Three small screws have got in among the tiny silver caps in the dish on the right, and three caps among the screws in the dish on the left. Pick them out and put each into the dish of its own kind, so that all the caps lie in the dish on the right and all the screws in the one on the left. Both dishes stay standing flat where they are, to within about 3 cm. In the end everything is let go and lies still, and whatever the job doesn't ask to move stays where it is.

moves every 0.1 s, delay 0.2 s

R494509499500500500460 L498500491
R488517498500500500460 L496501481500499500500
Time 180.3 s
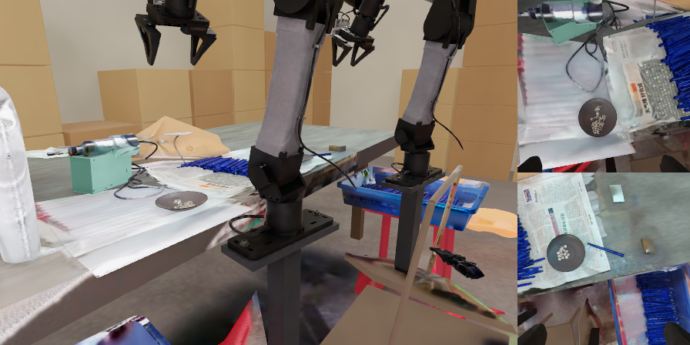C516 R566490524469587538576498565092 L455491429469587538576499565092

R478533496497498497460 L493506464499489499500
R470540495497497496468 L494510452499481497500
R464549495495495493479 L496514447498473497500
R461557497492494490494 L497516447498466497500
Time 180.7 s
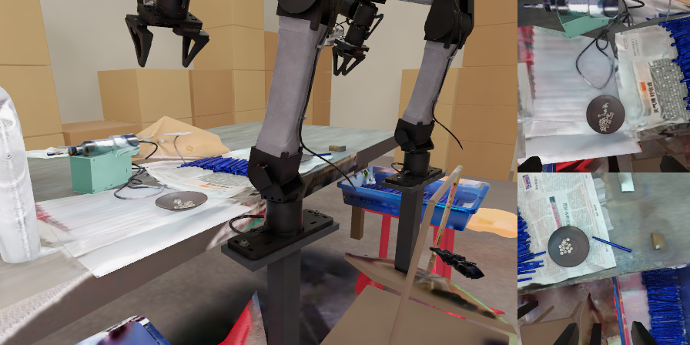C516 R560500521472591531573499569027 L451494420466588533569499572092

R459564499489493487500 L497522450497464496500
R459568499488492485500 L494525451497463497500
R463567498489493487500 L492521458498471499500
R465566496491494488500 L492516466498477502500
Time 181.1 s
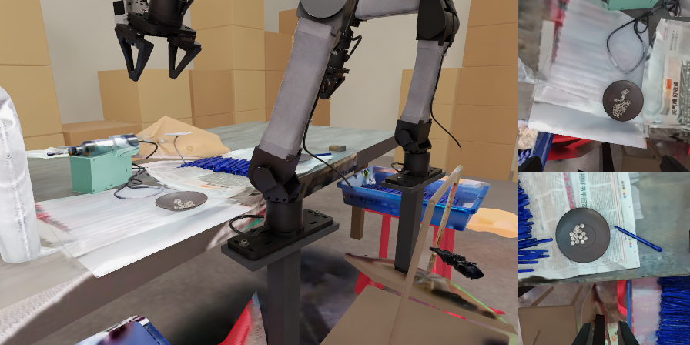C516 R547521519482597515564500577021 L450501404465592519542498591092

R472559496494497492500 L493505479499486504500
R475552497497498495500 L495499489499492505500
R482539498 L496495493499495505500
R486530499 L498496494499496504500
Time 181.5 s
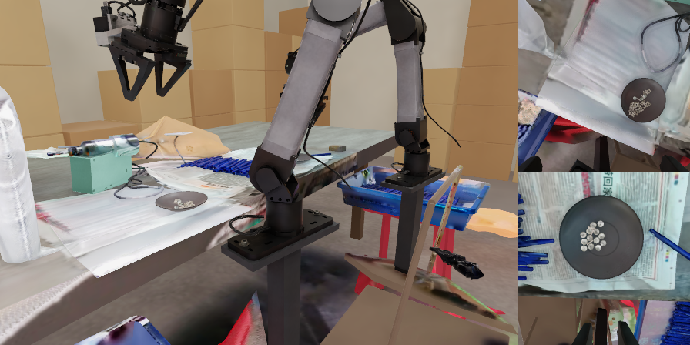C516 R537541517492600504558501581021 L449506397464593512527498596092

R492519500 L499497494499497503500
R496512500 L499497494499497503500
R499507499 L499497495500497503500
R502506498500502497500 L499498497
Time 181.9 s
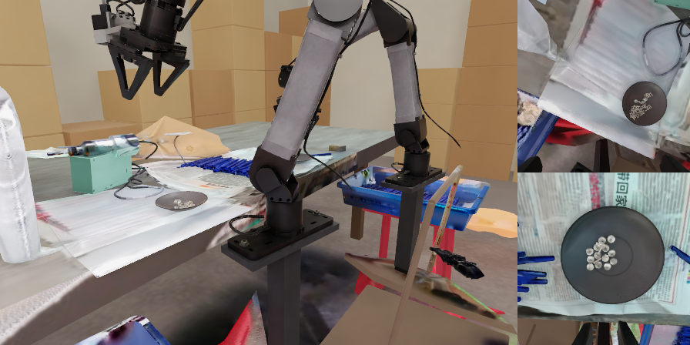C516 R534547517490599505558501582021 L448506397462592511526499597092

R503507496499502497500
R503507496499501497500
R503506496499501497500
R503504498
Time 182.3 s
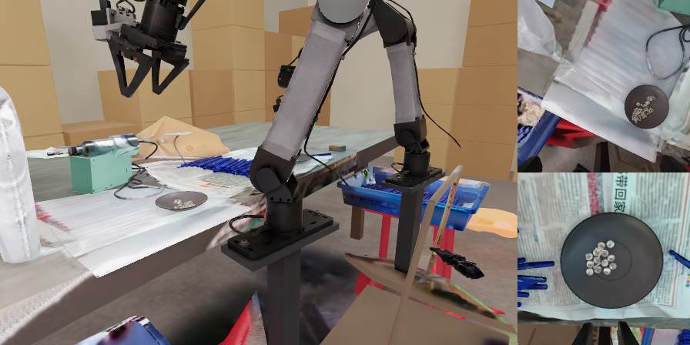C516 R533547517490599506559501581021 L448505396460591510524500597092

R503502499
R502501499
R502500499
hold
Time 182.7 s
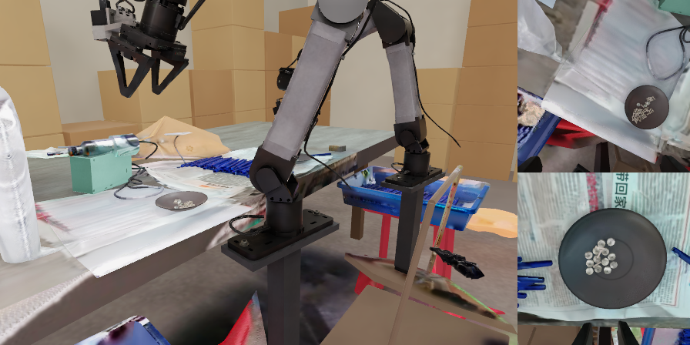C516 R534548517492600506559500581021 L448505396460591510523500597092

hold
R494506503499502499488
R487512505499505499488
R479522509497513498494
R471525513497520499500
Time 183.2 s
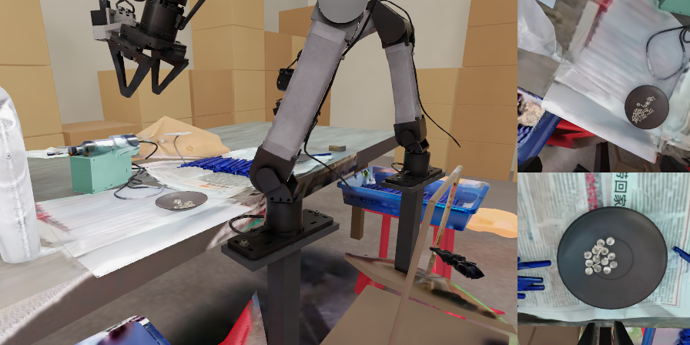C516 R534551517495600504561500580009 L448505396460591510523500597092

R473521514498519501500
R479517512500516502500
R485509508501510503500
R486502508502506505500
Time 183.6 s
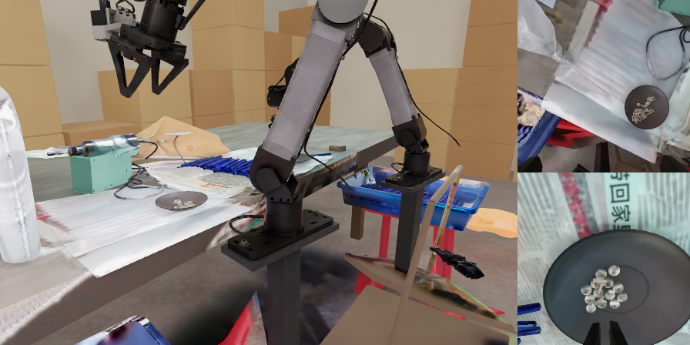C516 R529562518501600499573500569009 L448505396460591510523500597092

R487498507502503505500
R489496506502501504500
R491496504501500503500
R492496504501500503500
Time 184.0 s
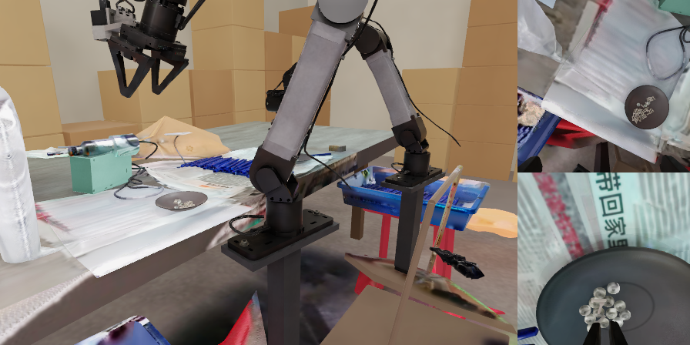C516 R528564519500600500576500565009 L448505396460591510523500597092

R492496504501500503500
R492496504501500503500
R493496503
R493497503
R495498502
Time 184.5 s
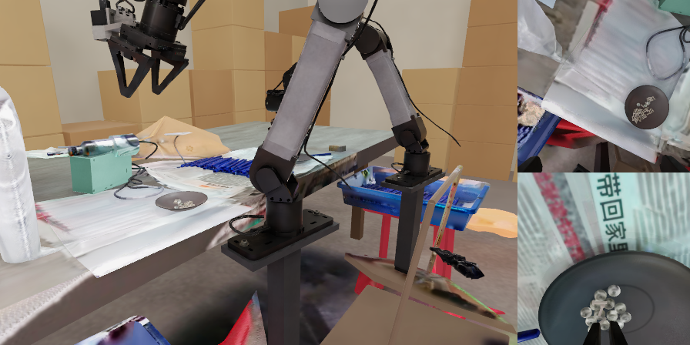C516 R527564520499600501576501565009 L448505396460591510523500597092

R497499500
hold
hold
hold
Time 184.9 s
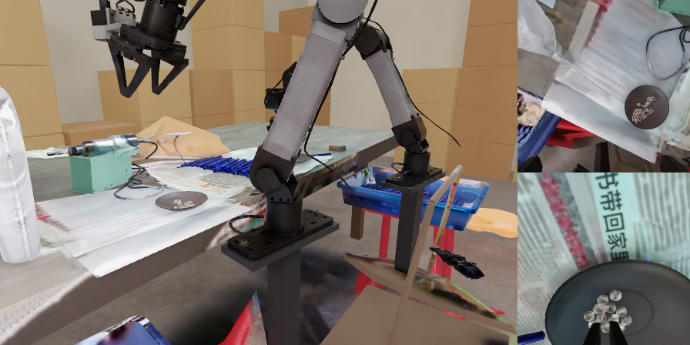C516 R526563521497600502576501565009 L448505396460591510523500597092

R499501499
R499503498499499500500
R499504498
R500505498
R501504499499499499500
R501505498
R502505498
R502504498
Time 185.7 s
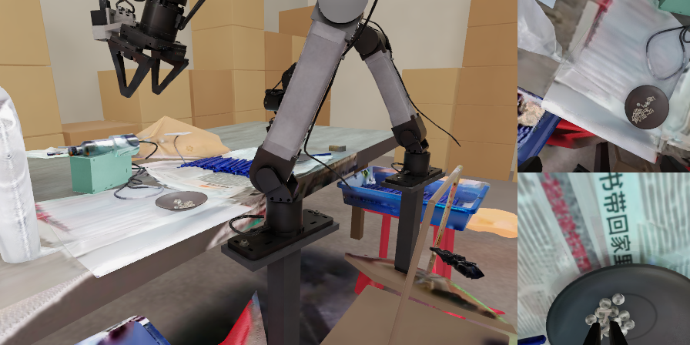C516 R526564521498600501576501565009 L448505396460591510523500597092

R502503498
R502504498499499499500
R503504498
R503504498
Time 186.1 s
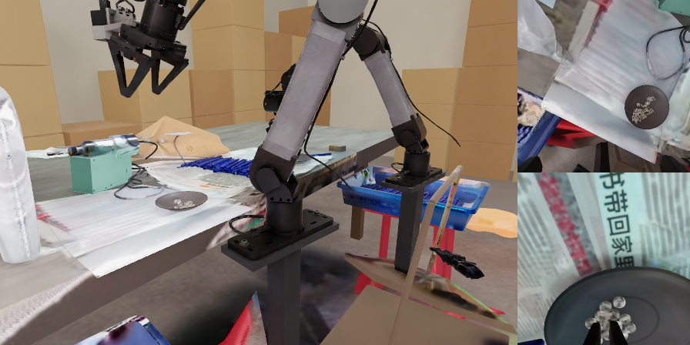C516 R525565521498600501576501565009 L448505396460591510523500597092

R503503498
R503502498
R503502498
R503502498
R503502498
R502502498
R502502498
R503502498
R502502498
R503502498
R502502498
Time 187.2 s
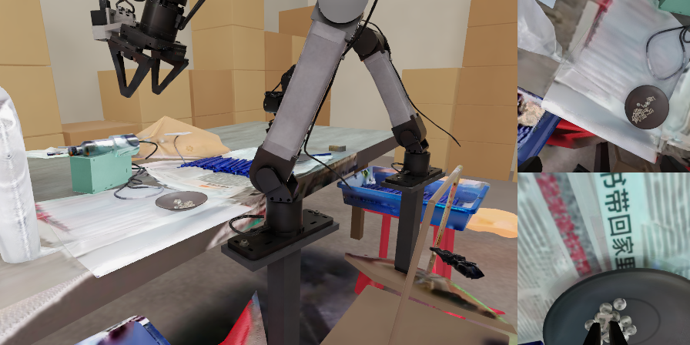C516 R526565520498600501575501566009 L448505396460591510523500597092

R502502498
hold
hold
hold
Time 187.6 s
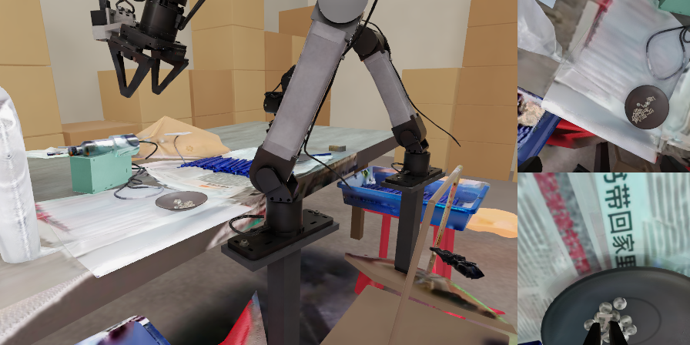C516 R526566520499600500575501566009 L448505396460591510523500597092

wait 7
R501500500499500499495
R501500500499500499495
hold
hold
hold
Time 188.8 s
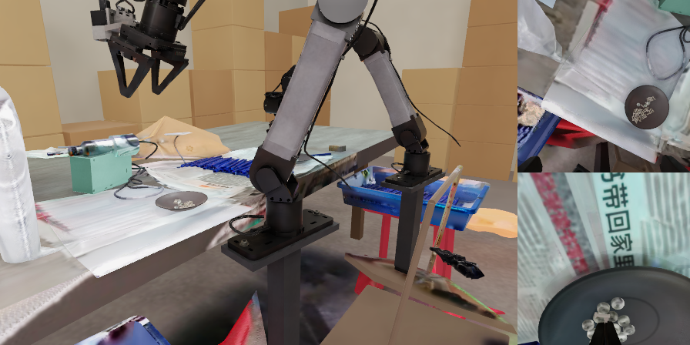C516 R526566520499600501575500566002 L448505396460591510523500597092

hold
R499496500500500501500
R498492501501500502500
R496484502502500504500
R494476503503500506500
R495470501504492509500
R495463499504484513500
R497459497505479514500
R498458498506478515500
R497467502506484512500
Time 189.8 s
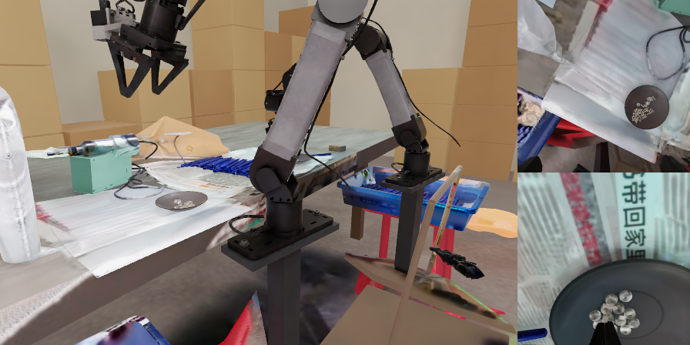C516 R526562518494600499567505574002 L448505396460591510523500597092

R497476505506491509500
R498482508505496507500
R498483509505499506500
R498482510506500506500
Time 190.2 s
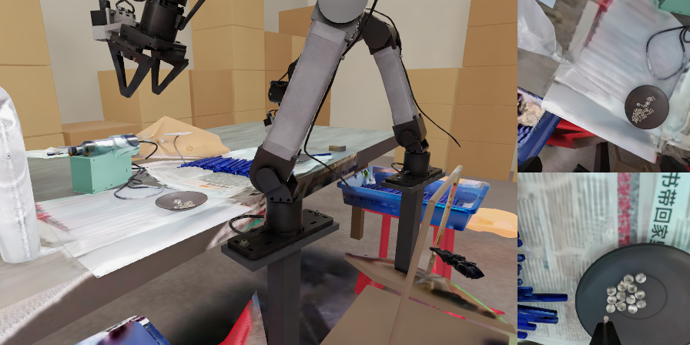C516 R525558516488599497556509583002 L448505396460591510523500597092

R498483510506501506500
R498484509506501506500
R497487508505501505500
R497493506503501503500
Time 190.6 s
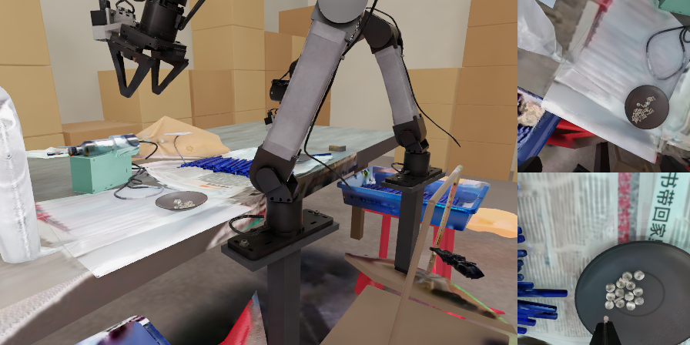C516 R526555517486599499555509583002 L448505396460591510523500597092

R498499504
R499501502
R500502501
hold
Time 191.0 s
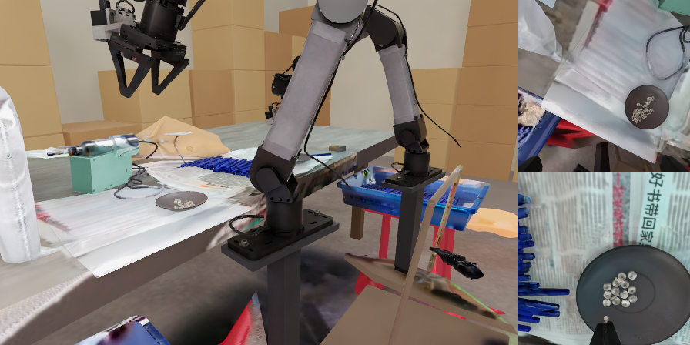C516 R525553518483598502555508583002 L448505396460591510523500597092

hold
hold
R501502500
hold
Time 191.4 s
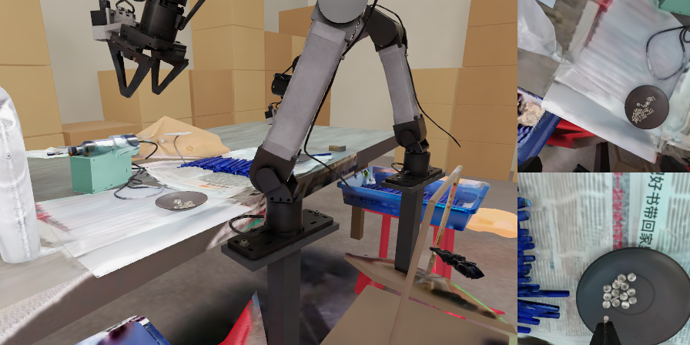C516 R525553518482598502555508583001 L448505396460591510523500597092

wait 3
R493494490500499500500
R486488481500497501500
R472480463501493504500
R458473448503489507500
R448469438504485511500
R442468436505484515500
R439471438506483518500
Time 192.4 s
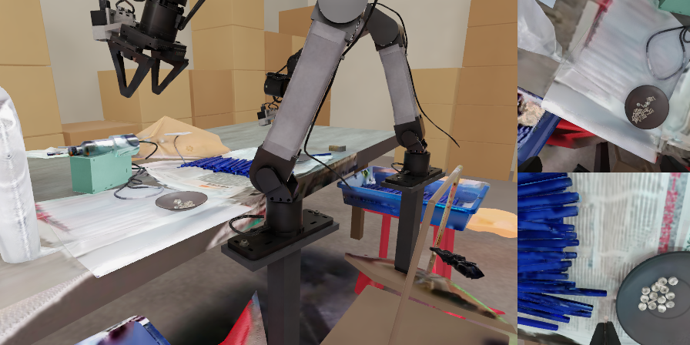C516 R516552503481598499544509589001 L448505396460591510523500597092

R435475438506481521500
R432477438506479523500
R430479437506478524500
R427482436505478524500
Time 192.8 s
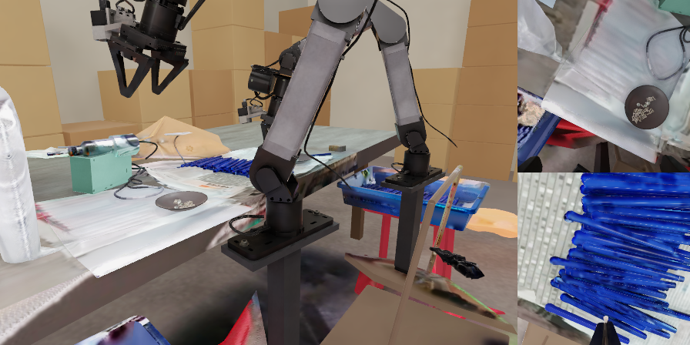C516 R500548481468595497522510597001 L448505396460591510523500597092

R426487434505477523500
R426493433505477521500
R428493432505478520500
R428491431505480519500
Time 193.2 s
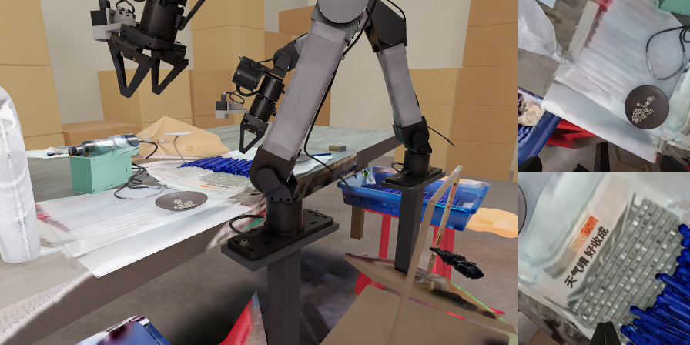C516 R482547460453588491497508600001 L448505396460591510523500597092

R429490429504483518500
R431495429504488514500
R435502430503493510500
R450521446502497506500
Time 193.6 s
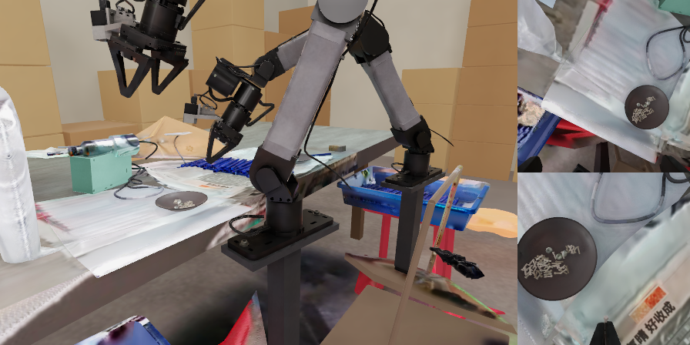C516 R462547439443581484477503597001 L448505396460591510523500597092

R469540462
R488547483
R490539491
R489521495500502504500
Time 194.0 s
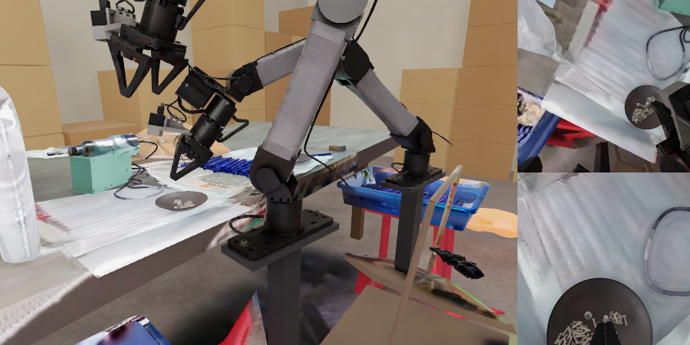C516 R451557424442580483472501596001 L448505396460591510523500597092

R489511495499501505500
R491510496499501504500
R493509496
R494510495
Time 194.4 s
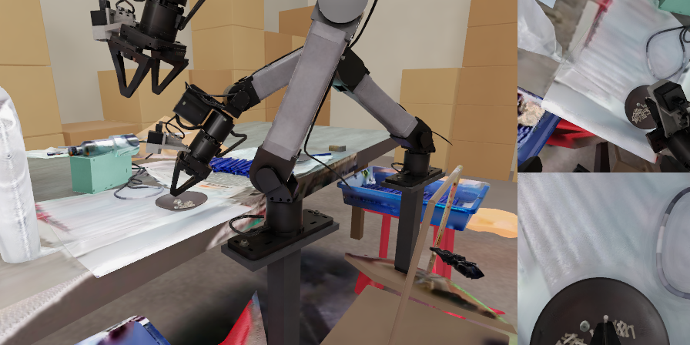C516 R450560424441579483473500596001 L448505396460591510523500597092

R496511495
R496511495
R497511497
R498508499
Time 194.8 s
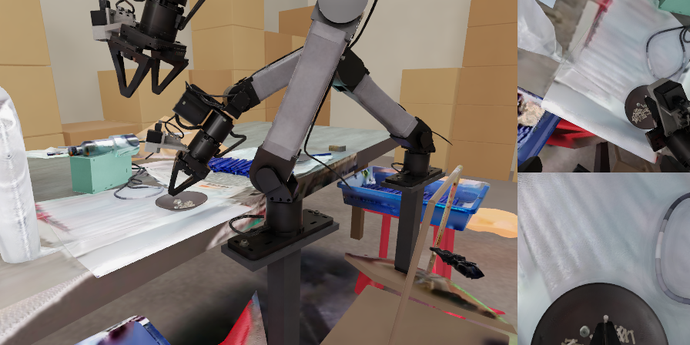C516 R448560424440578483473500596001 L448505396460591510523500597092

R499504499
R499499498
R500498498
R500498498
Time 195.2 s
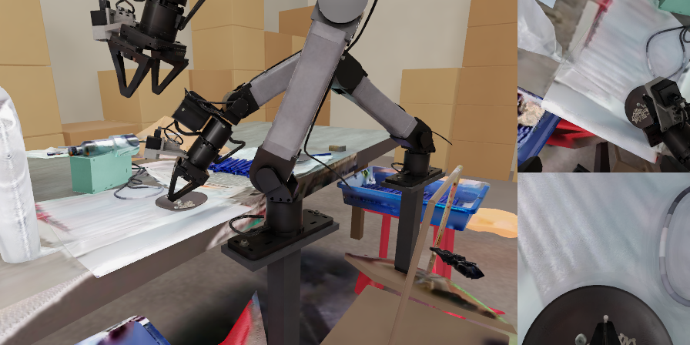C516 R448563424440578484474500597001 L448505396460591510523500597092

R501499498
R501499498
R501499498
R501499499
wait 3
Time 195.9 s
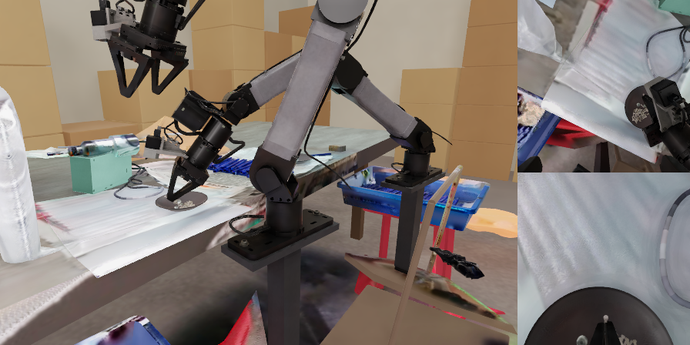C516 R448563423439578484474500597001 L448505396460591510523500597092

R500499500501500500509
R500499500501500500509
R500499500500500500506
hold
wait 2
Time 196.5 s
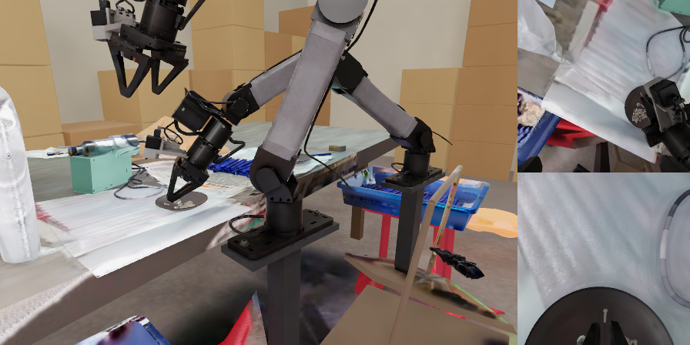C516 R448563423439578484474500597010 L448505396460591510523500597092

R500495500
R499492500500500501500
R498484500499500502500
R498477499499500504500
R497467499499500505500
R496458499498500507500
R502445507498499507500
R508432515499499506500
R524432537501497503500
R538441555503495499500
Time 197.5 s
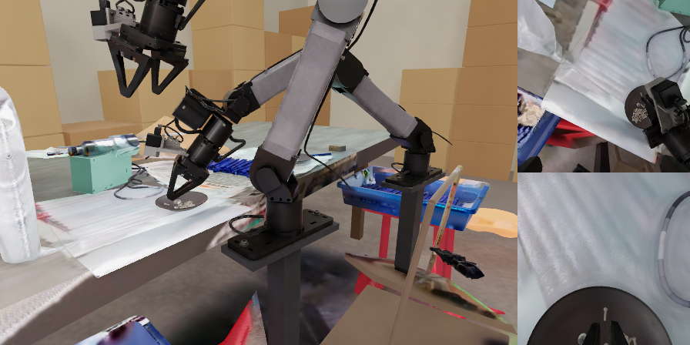C516 R449558424439577484474500597010 L448505396460591510523500597092

R550461574505493493500
R553475580507491490500
R558487576508488487500
R562492568509484484500
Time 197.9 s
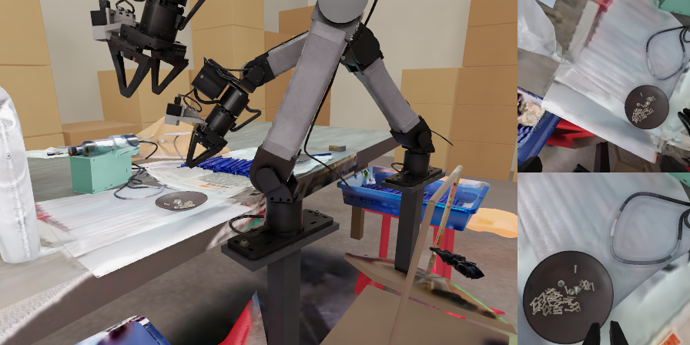C516 R460546444441580487473496596010 L448505396460591510523500597092

R564492564509482483500
R566491564509481482500
R569492565509481481500
R571493565509481480500
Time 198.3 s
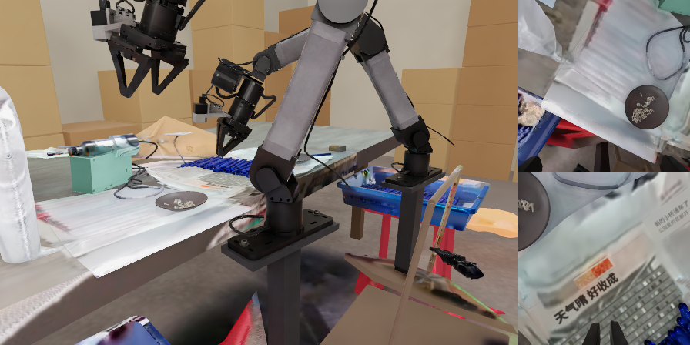C516 R476547468457590492463490592010 L448505396460591510523500597092

R572494563508482481500
R573495563508482481500
R573496564508484483500
R573498565508485483500
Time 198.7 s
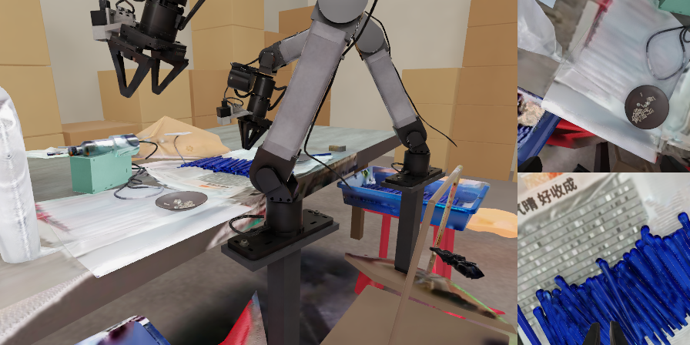C516 R493548491473596496450490586010 L448505396460591510523500597092

R570506562506486486500
R567511559504488489500
R556520545502490492500
R542523535501492496500
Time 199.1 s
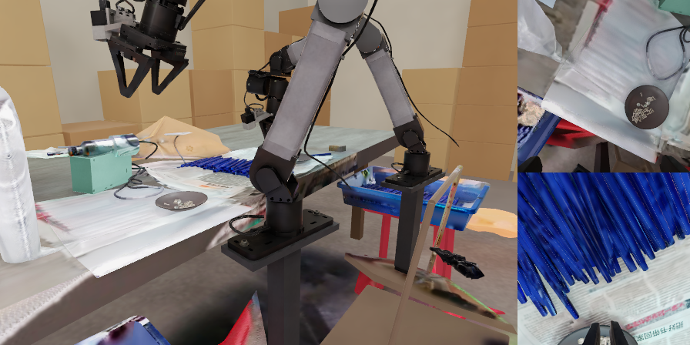C516 R512553514487599501442492581010 L448505396460591510523500597092

R522521519501493500500
R510519511501494501500
R504512504500495501500
R503506501499497500500
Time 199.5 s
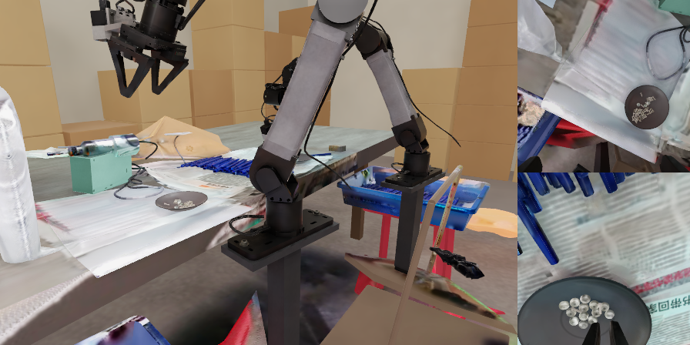C516 R522561523491600502438493578010 L448505396460591510523500597092

R505504500
R507505498498499498500
R508505498497499498500
R508505497497499498500
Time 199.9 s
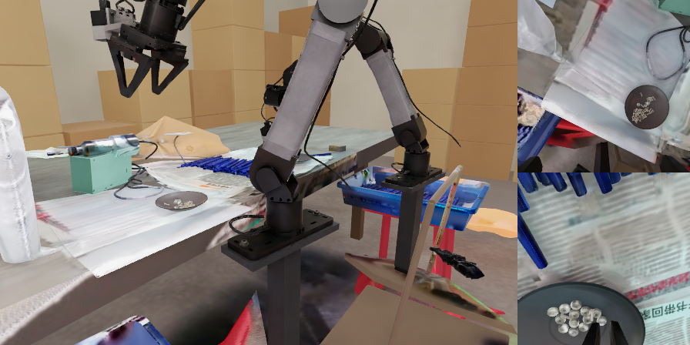C516 R521561524489599504437490577010 L448505396460591510523500597092

R507504497497499498500
R507503497497500498500
R505502497
R504501496
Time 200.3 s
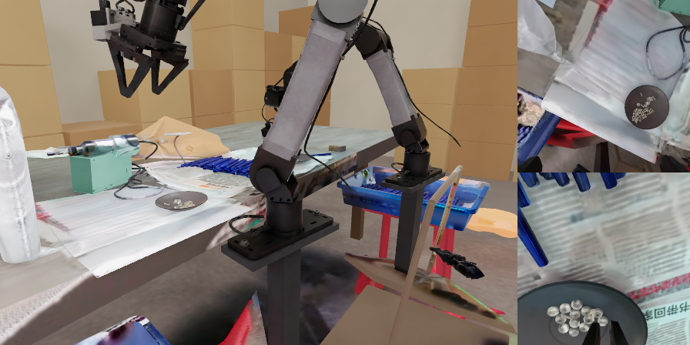C516 R522562524489599503436491576010 L448505396460591510523500597092

R503501496
R503501496
R502500496
R501500497
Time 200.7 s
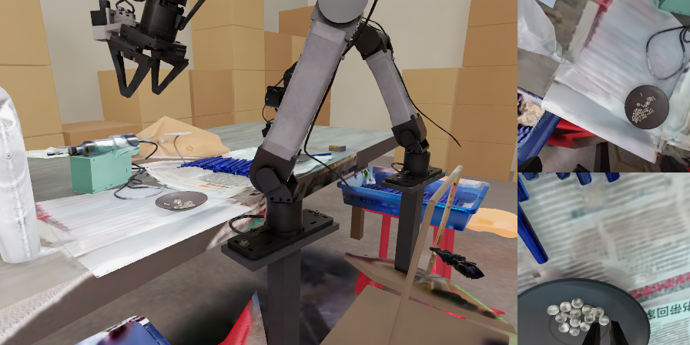C516 R523562524490599503436492576010 L448505396460591510523500597092

R500500498
hold
hold
hold
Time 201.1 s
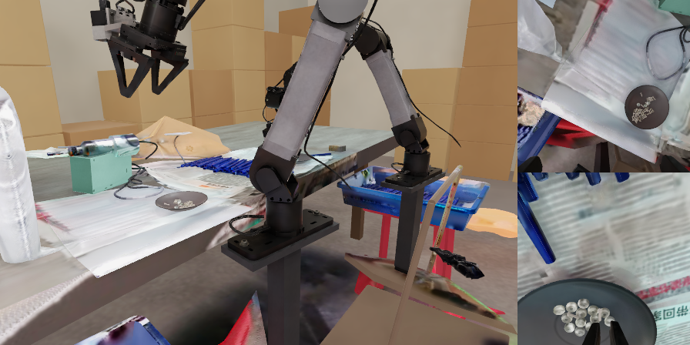C516 R523563523491600501436493576010 L448505396460591510523500597092

hold
R499501499
R499503498
R499504498500500499500
R500505498
R499505498500500499500
R499504498
R499504498500500499500
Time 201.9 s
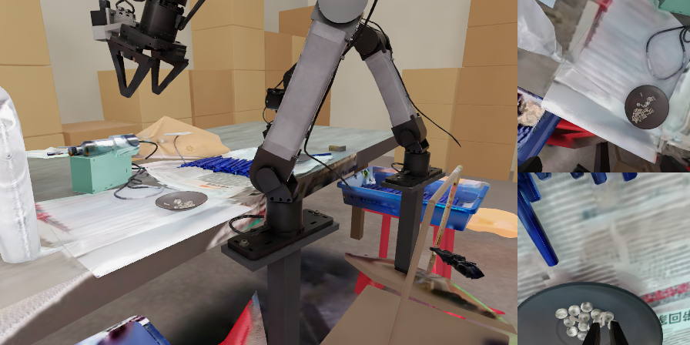C516 R523564523492600500436495576010 L448505396460591510523500597092

R499504498
R498504499
R498503499
R498502499
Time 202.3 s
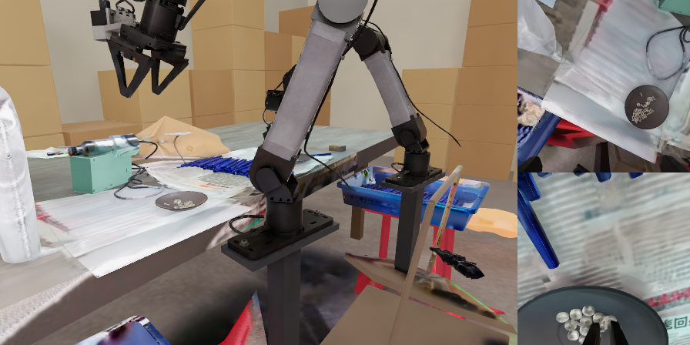C516 R524565522493600499436496576010 L448505396460591510523500597092

R498502499500500500500
R498502499
R498501499
R498501499
R498501499
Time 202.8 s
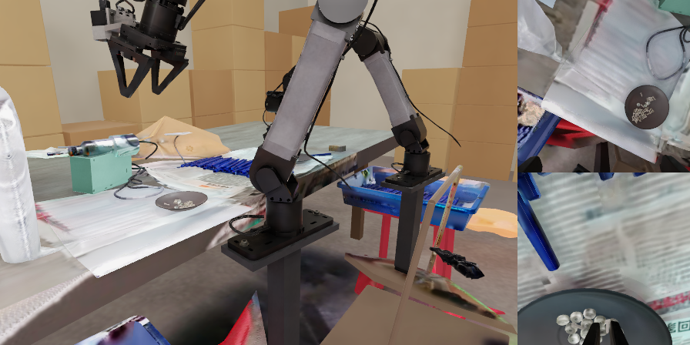C516 R524566522493600499436497576010 L448505396460591510523500597092

R498501499
R498500500
hold
R499501500501501500495
R499501500501501500495
R499501501500501500495
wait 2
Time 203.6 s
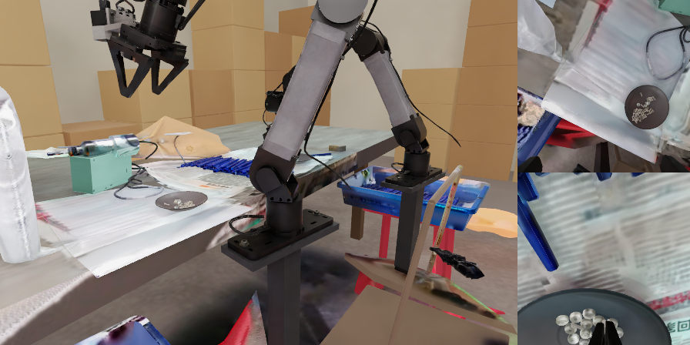C516 R524566522493600499436496577002 L448505396460591510523500597092

hold
R499496501501500501507
R498492502502500502500
R496485503503500504500
R494477505505500506500
R495470502500504509500
R495463500495508513500
R495459497492510515500
R498457496491510515500
R499463496494507512500
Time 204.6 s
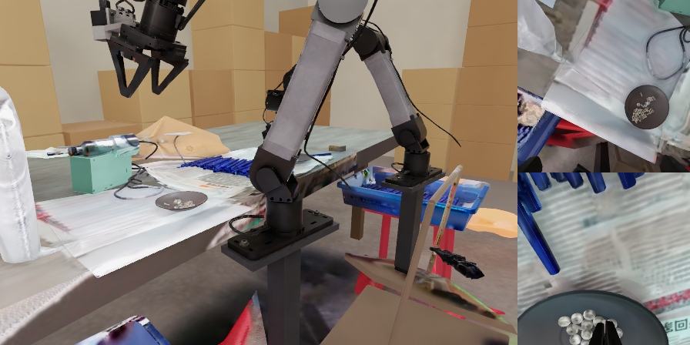C516 R523563522487599495440496580002 L448505396460591510523500597092

R498470496497504509500
R498475496499502506500
R500478497500501505500
R501478498501501504500
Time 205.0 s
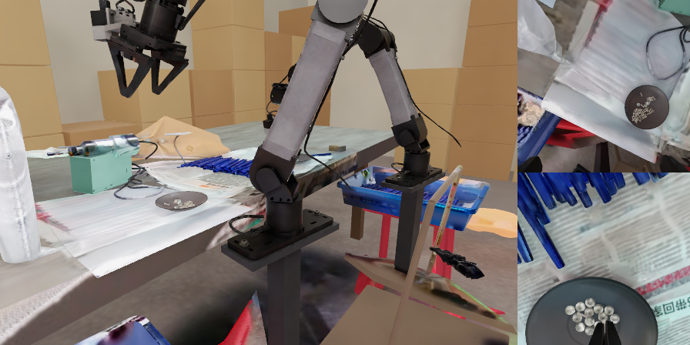C516 R522559521480598491446497584002 L448505396460591510523500597092

R501479499501500504500
R501481499501500504500
R501487500
R501495500
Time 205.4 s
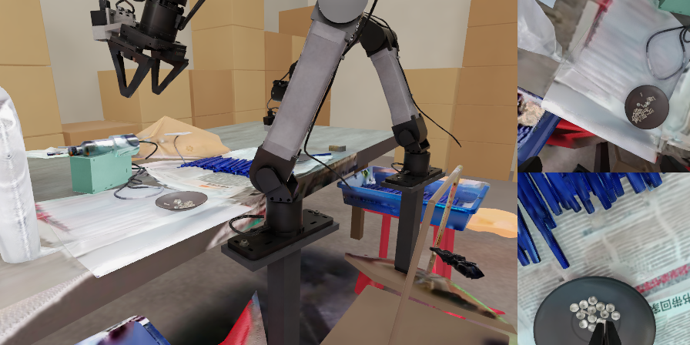C516 R522555521477597491446495584002 L448505396460591510523500597092

hold
hold
hold
hold
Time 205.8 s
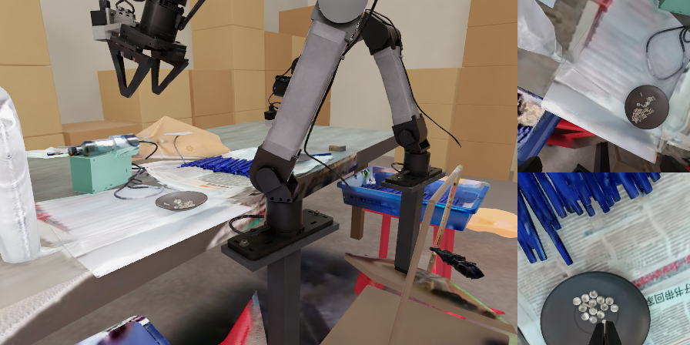C516 R522553521476597491447495584002 L448505396460591510523500597092

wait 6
R494494492500501500508
R488487484499501501500
R475479467498503503500
R463471452497504505500
R451468439497506509500
R446469436496509512500
R444475437494512514500
